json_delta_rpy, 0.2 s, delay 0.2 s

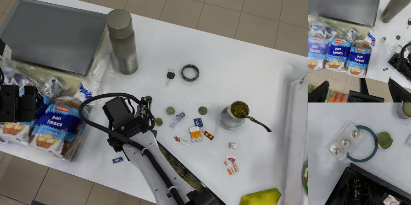R 313 89 32, 24 0 -97, 7 -100 2, 31. L 254 323 309, 42 9 -90, 25 -97 2, 92. Camera 153 -4 782, 35 11 -93, 30 -96 0

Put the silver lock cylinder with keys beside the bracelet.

{"right": {"position": {"x": 0.0, "y": 0.2, "z": -0.3}, "grip": 0.18}}
